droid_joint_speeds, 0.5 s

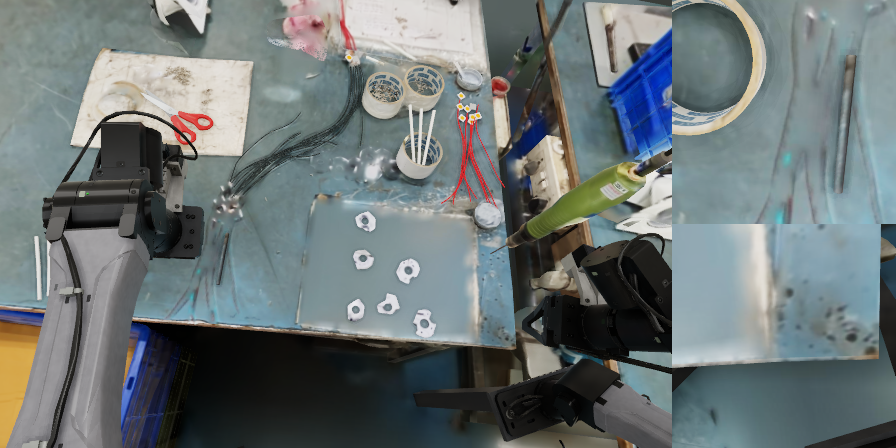R joints 19 48 54 -84 -1 46, 119 -257 152, 17 9 -98, -42 -89 -16, 56. L joints -9 100 91 -64 3 6, 381 248 156, 27 -9 -96, -26 -97 2, 32. Camera 128 152 744, 35 -22 -91, -26 -96 13

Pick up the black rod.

[0.79, 0.22, 0.04, 0.17, 0.00, 0.83, 0.41, -0.13, 0.16, -0.06, 0.13, -0.04, -0.05, 0.65]
